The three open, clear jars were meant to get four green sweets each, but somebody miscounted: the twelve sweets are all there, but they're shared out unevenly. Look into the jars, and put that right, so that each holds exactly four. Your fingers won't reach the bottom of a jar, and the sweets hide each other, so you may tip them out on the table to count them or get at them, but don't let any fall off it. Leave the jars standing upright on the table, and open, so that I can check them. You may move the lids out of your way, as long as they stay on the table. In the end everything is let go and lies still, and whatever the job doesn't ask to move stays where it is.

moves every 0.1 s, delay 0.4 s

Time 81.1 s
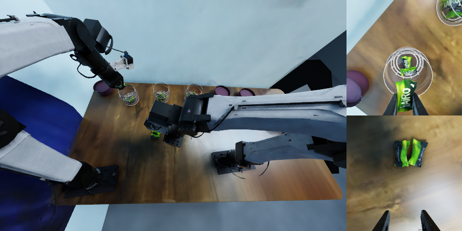C564 R503614281481598504526501597042 L444600336512598517572503431021

R498500503 L503500500
hold
hold
hold
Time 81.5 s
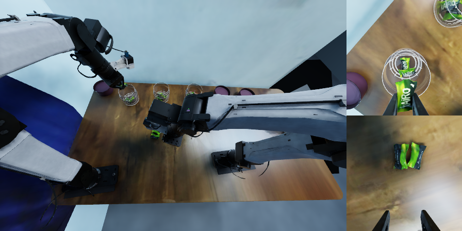C564 R502614282481598505527500596042 L445600336515598517572501430021

hold
hold
hold
hold
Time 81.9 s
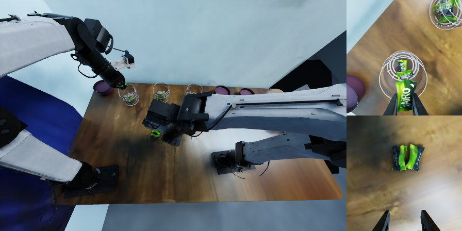C564 R502614282481598505527500596042 L446599336517597516571499430021

hold
R489506499500502502500 L497513502499499505490
R478513498500504504500 L495526504497499510490
R475519499501503505500 L500534509499499508490
R477522498501500505500 L505536513502500504490
R481523500501499505500 L507531509503500501490
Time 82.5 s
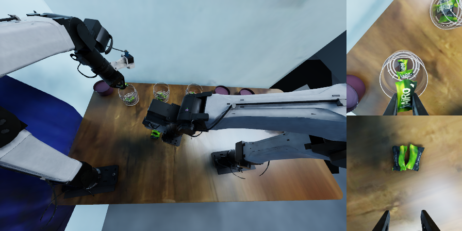C564 R501614282481598505527500596042 L446600336517597516571499430021

R486528501501499504500 L505527505502499501490
R494530499 L503522500500499501490
R499528498500499500500 L502518496498499502490
R502521497 L502514494
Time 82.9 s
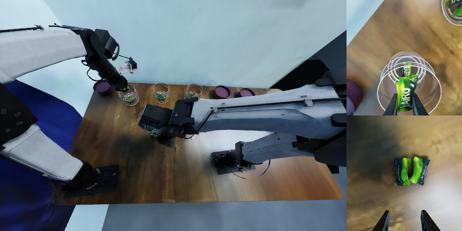C564 R495620282479598506529501596042 L446610339512598514571501430021

R503516497500499499500 L501511493
R509508496499499496500 L501510493498500502514
R513502495498499494500 L500508494498499502507
R507499496499499494500 L499500491496500502505
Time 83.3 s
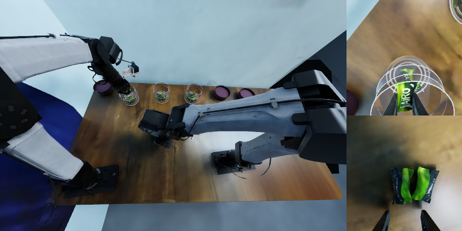C564 R494628282479598506529501596043 L446614339512598514571501430021

R500496498499499495500 L498492486494500503500
R490496501500499498500 L496478483493500503500
R486498502 L494466480493500503500
R488502502 L493457476499500499500
